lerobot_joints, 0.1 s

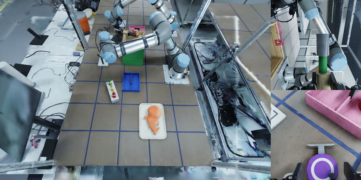R joints 92 -46 73 -93 -108 -213, 622 -299 31, -40 -34 -85, -64 77 0, 70. L joints -72 -127 -62 -170 38 89, 561 191 356, -34 -94 -2, 0 -2 100, 24. Camera 455 1131 1014, -2 -48 -87, -100 -1 3
{"right_j1.pos": 92.4, "right_j2.pos": -46.5, "right_j3.pos": 73.5, "right_j4.pos": -93.1, "right_j5.pos": -108.3, "right_j6.pos": -213.4, "right_grip.pos": 82, "left_j1.pos": -72.5, "left_j2.pos": -126.7, "left_j3.pos": -62.0, "left_j4.pos": -169.8, "left_j5.pos": 38.0, "left_j6.pos": 89.4, "left_grip.pos": 28}

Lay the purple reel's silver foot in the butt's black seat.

{"right_j1.pos": 92.3, "right_j2.pos": -46.2, "right_j3.pos": 73.7, "right_j4.pos": -93.6, "right_j5.pos": -108.3, "right_j6.pos": -213.5, "right_grip.pos": 83, "left_j1.pos": -72.5, "left_j2.pos": -126.7, "left_j3.pos": -62.0, "left_j4.pos": -169.8, "left_j5.pos": 38.0, "left_j6.pos": 89.4, "left_grip.pos": 0}
